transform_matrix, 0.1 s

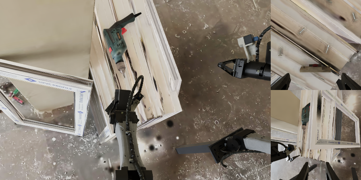R 323 -257 914, 62 34 -71, -9 -86 -50, 31. L 337 99 646, 14 -28 -95, -91 -41 -1, 89. Camera 242 326 1622, 16 -31 -94, -44 -87 22
right matrix: 0.781 -0.086 0.619 0.323 -0.368 -0.864 0.344 -0.257 0.505 -0.497 -0.706 0.914; gripper: 0.031
left matrix: 0.387 -0.911 0.140 0.337 -0.867 -0.411 -0.281 0.099 0.314 -0.012 -0.949 0.646; gripper: 0.089

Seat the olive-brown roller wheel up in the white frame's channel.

right matrix: 0.780 -0.087 0.619 0.323 -0.369 -0.864 0.343 -0.255 0.505 -0.496 -0.706 0.914; gripper: 0.030
left matrix: 0.388 -0.912 0.131 0.336 -0.868 -0.409 -0.281 0.099 0.310 -0.005 -0.951 0.645; gripper: 0.090
